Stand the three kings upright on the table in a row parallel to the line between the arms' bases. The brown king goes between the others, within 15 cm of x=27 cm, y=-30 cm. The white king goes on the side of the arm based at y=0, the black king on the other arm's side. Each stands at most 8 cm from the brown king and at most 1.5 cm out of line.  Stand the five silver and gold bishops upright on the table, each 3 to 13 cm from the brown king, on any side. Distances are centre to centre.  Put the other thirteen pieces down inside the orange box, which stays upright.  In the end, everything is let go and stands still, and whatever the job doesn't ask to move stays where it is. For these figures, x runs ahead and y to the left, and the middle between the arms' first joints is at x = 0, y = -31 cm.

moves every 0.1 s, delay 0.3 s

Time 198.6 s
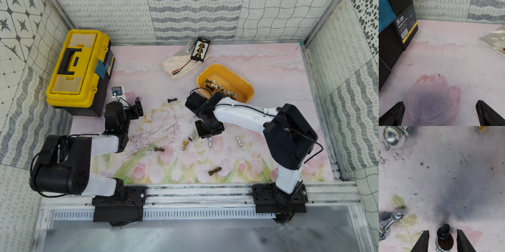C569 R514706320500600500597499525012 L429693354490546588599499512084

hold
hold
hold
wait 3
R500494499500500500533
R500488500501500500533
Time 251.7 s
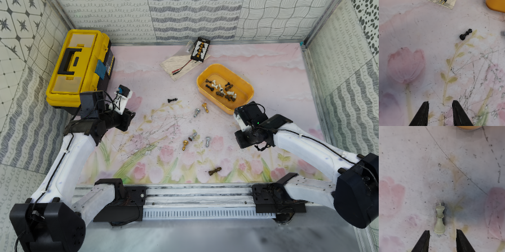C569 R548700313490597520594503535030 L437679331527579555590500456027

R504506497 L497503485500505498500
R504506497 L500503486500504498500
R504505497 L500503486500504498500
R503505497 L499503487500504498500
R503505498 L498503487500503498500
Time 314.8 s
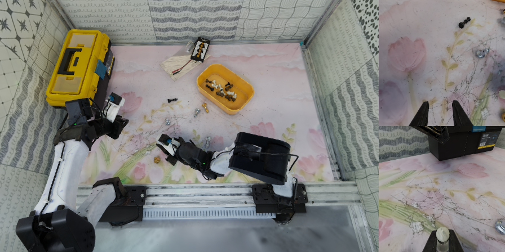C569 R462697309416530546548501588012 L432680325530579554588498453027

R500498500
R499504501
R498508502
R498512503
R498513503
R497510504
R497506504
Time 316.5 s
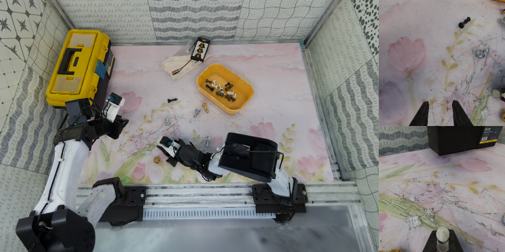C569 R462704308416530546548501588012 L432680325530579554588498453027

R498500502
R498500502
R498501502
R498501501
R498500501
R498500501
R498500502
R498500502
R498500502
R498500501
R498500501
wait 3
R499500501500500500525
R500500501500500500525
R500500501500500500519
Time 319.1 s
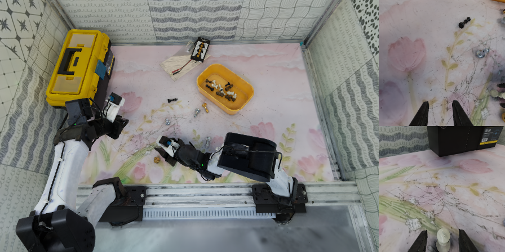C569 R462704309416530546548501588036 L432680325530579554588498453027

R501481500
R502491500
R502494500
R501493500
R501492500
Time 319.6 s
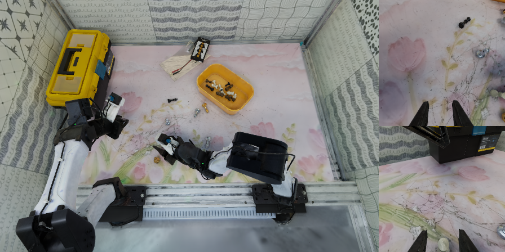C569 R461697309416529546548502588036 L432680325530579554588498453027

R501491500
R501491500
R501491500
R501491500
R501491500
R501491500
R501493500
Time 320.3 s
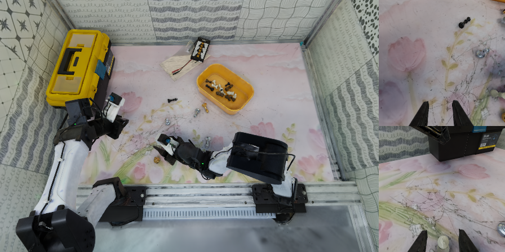C569 R461698309416530546548501588036 L432680325530579554588498453027

R501498500
hold
R501502500
hold
hold
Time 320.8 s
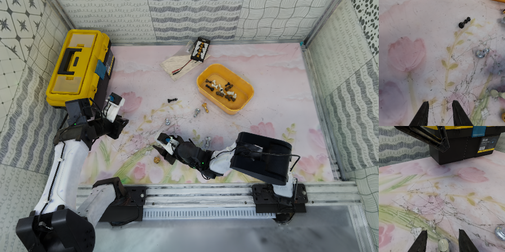C569 R461695309416529546548502588036 L432680325530579554588498453027

R502494499
R504486499500499499500
R517486492500492497500
R530490486500485496500
R528502486500486495500
R529510481500483493500
R530512476500480493500
R530511476499481493500
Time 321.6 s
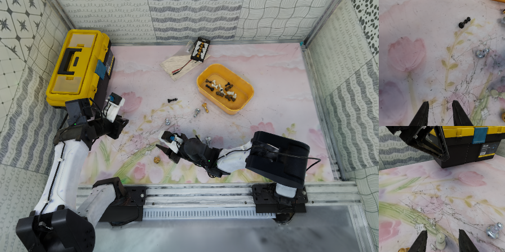C569 R468689308413529540542501591036 L432680325530579554588498453027

R532508478499480494494
R532508474499477494494
R530511475499479494500
R533513472499477494500
R535514469499475493500
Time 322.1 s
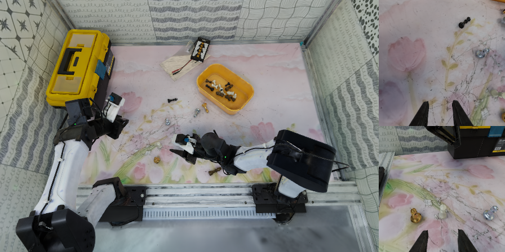C569 R480690303409535521522499597030 L432680325530579554588498453027

R533515471498478493500
R535514469498477493500
R538516466497475492500
R536517469496478492500
R538517466496476492500
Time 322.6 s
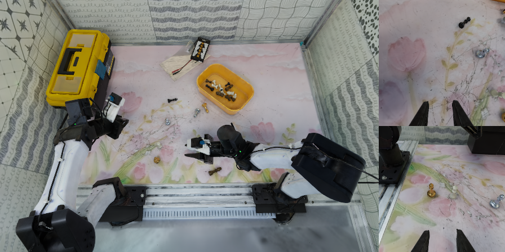C569 R492690297408539501500496600030 L432680325530579554588498453027

R541520463495475491500
R537517467494478492500
R534513468494478494500
R529509470495479496500
R528508472495481496500
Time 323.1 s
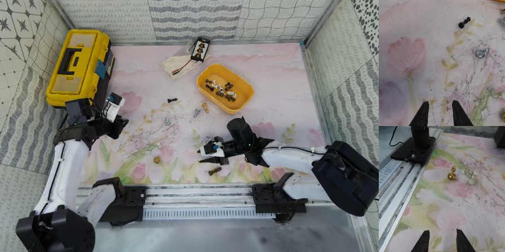C569 R506694292414547482477496597030 L432680325530579554588498453027

R521507474494486497500
R518508476493488497500
R516508478493490498500
R515508482493491498500
R513507484493492498500
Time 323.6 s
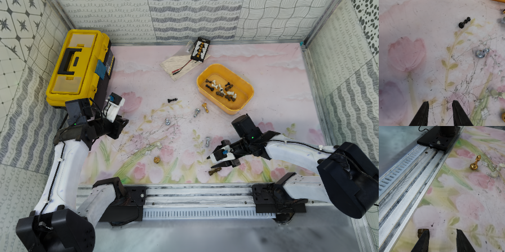C569 R514696286420551468460496592030 L432680325530579554588498453027

R510505485492494499500
R507506486492495499500
R505507487492497499500
R504508489492498499500
R503506490492498500500
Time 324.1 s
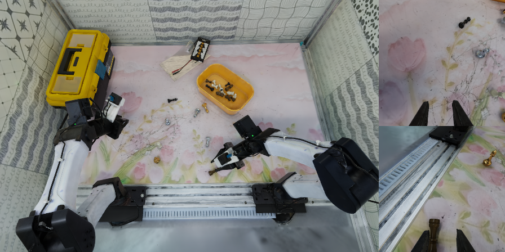C569 R518698284424553463454495588030 L432680325530579554588498453027

R503505490492499500500
R503503490492499500500
R503501490493499500500
R503501490492499500500
R503502490492500500500
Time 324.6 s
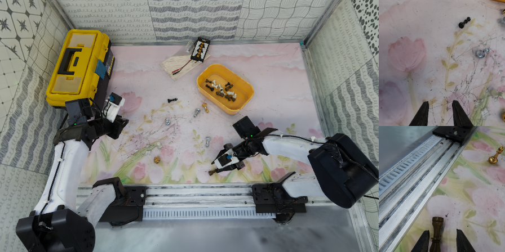C569 R518700284425553461452497588030 L432680325530579554588498453027

R503501490492500500500
R503502490492500499500
R504502489492500499500
R504502489492500499500
R504502489492500499500
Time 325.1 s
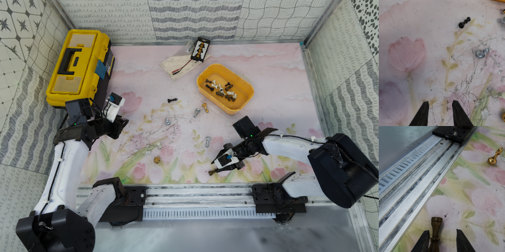C569 R518700284424553461452496588030 L432680325530579554588498453027

R504502489492500499500
R504502489492500499500
R504502490492500499500
R503502492493500499500
R502501494495500499500
R502501495496500499500
R502501496496500499500
R502501496497500499500
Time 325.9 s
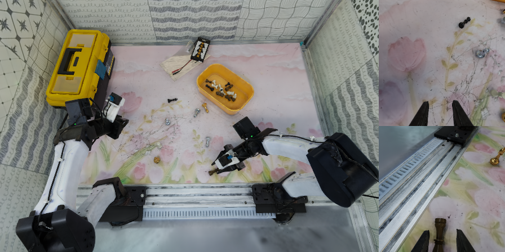C569 R518700283424551459452499588030 L432680325530579554588498453027

R502502496497500499500
R502502497497500499500
R502502497497500499500
R501502497497500499500
R501501497
R501501497
R501508497497502499500
R501513497497503499500
R501516497498504499500
R499514500499504500500
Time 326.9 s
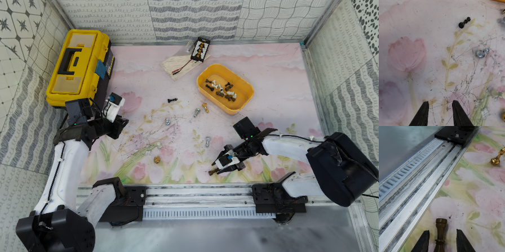C569 R518700282424551459452499588030 L432680325530579554588498453027

R497509503500503500500
R497508504
R497508503
R499510501
R500509499
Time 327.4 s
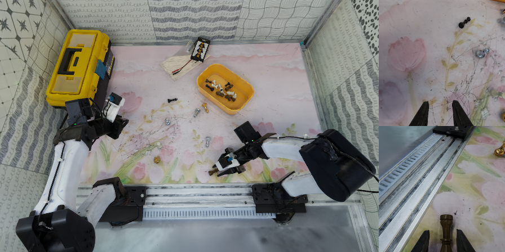C569 R519705281423550461456503590030 L432680325530579554588498453027

R500508499
R500507499
R500506499
R500505499
R500503499
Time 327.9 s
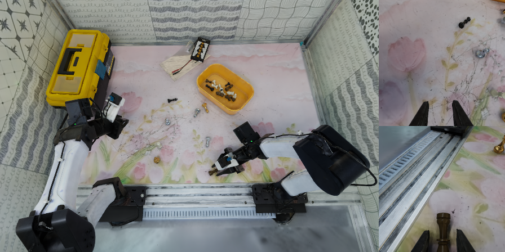C569 R519707282423550461456502590030 L432680325530579554588498453027

R500503499
R500503498
R500503498
R500503498
R501503498
R501503498
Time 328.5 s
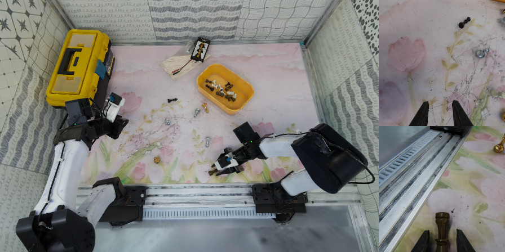C569 R518708282422550462456501590030 L432680325530579554588498453027

R501503499
R501503498
R501502498
R501502498
R501502499
R501502499
R501502498
R500502498
R501502498
R501502499
R501502499
R501502498
R500502498
R501502498
R501502499
R501502499
R501502498
R501502498
R501502498
R501502498
R501502498
R501504498
R501505498
R501505498
R501503499
R500502500
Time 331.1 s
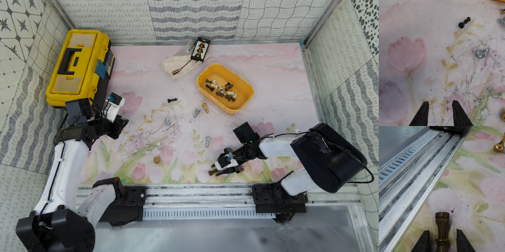C569 R519708282423550461457503590030 L432680325530579554588498453027

hold
hold
R500502500
R500502500
hold
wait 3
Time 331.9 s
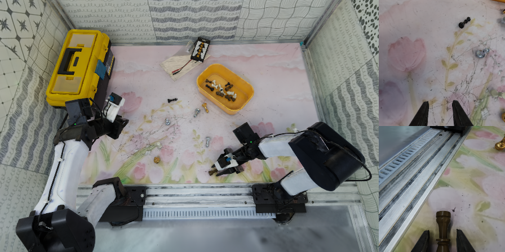C569 R519709282422550461457503590030 L432680325530579554588498453027

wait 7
R501501500501501500470
R501501500501501500470
R501501499500500500487
R501501499500500499487
R501501499500500499487
hold
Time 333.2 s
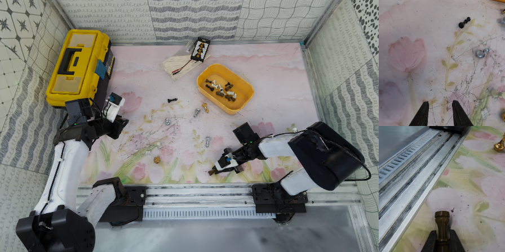C569 R518709282422550462457502590014 L432680325530579554588498453027

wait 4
R501492500
R501484500
R497469502504498497490
R491455506508495497490
R484459510513492495490
R483472510514490491490
R484489508515488487490
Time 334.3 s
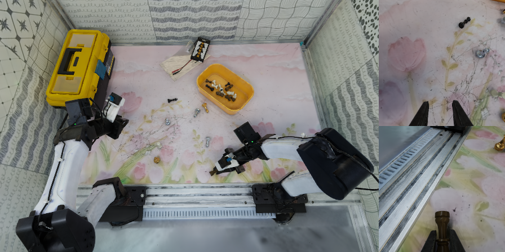C569 R518703282425554463455500590014 L432680325530579554588498453027

R485495509517488486490
R484498512519488486490
R483497515520487487490
R482497517521487488490
R482496518522487488490
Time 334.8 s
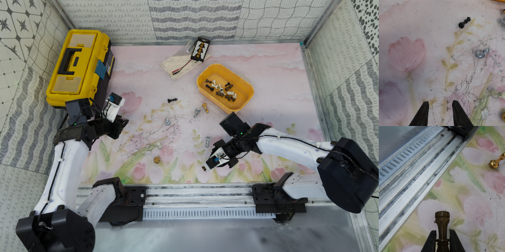C569 R510696286439571465441489580014 L432680325530579554588498453027

R482496517522487488490
R482496517522486488490
R482496518522486488490
R482495518522486488490
R482494518522486488490
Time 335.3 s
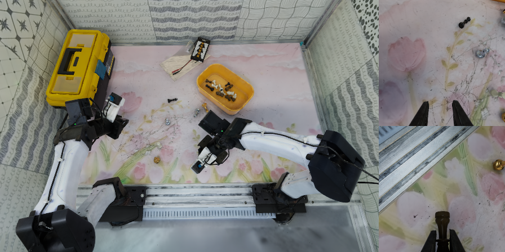C569 R502696291458588477426481565014 L432680325530579554588498453027

R481494518522486488490
R482494519522486488490
R482494519522486488490
R482493519522486488490
R481493519522486487490
